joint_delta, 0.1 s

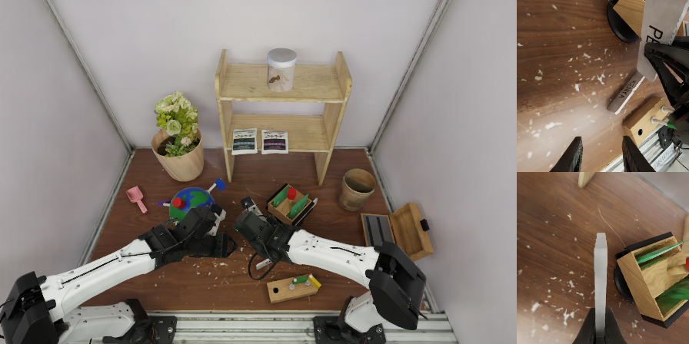R joints 57 86 58 -27 35 16, 278 -52 133, 72 6 -69, 37 -88 31, 6. L joints -47 69 47 -30 9 -42, 201 50 135, 29 -55 -78, -24 -83 50, 39. Camera -125 -42 883, 64 0 -77, 0 -100 0

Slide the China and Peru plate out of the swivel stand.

R441590608369394581494 L440471403664338553501
